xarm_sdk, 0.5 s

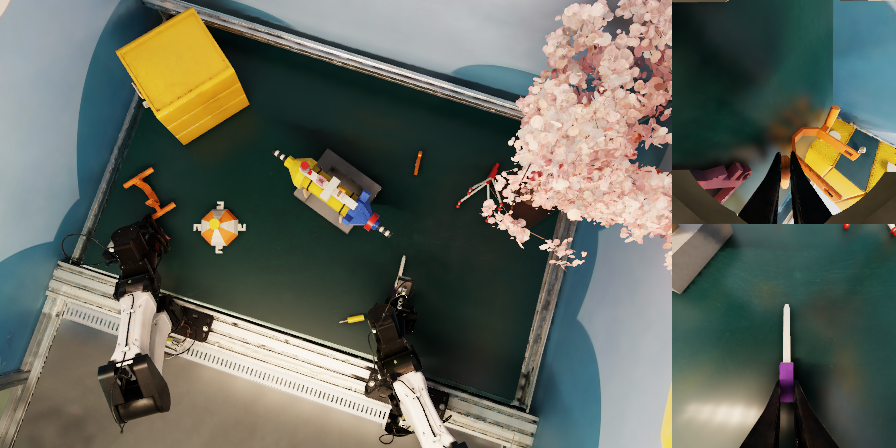R 219 -209 19, 66 5 -75, 7 -100 0, 13. L 212 435 29, 63 36 -68, 44 55 71, 12. Camera 173 -67 1404, 12 4 -99, 30 -95 0
right.set_servo_cartesian([219.3, -209.4, 19.4, -179.9, -41.6, 4.0])
right.set_gripper_position(124)
left.set_servo_cartesian([212.3, 435.1, 28.6, 134.0, 10.9, 130.2])
left.set_gripper_position(110)

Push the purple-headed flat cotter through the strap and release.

right.set_servo_cartesian([208.3, -210.8, 83.0, -179.5, -41.8, 3.7])
right.set_gripper_position(0)
left.set_servo_cartesian([223.9, 409.6, 80.8, 134.4, 10.6, 123.3])
left.set_gripper_position(0)
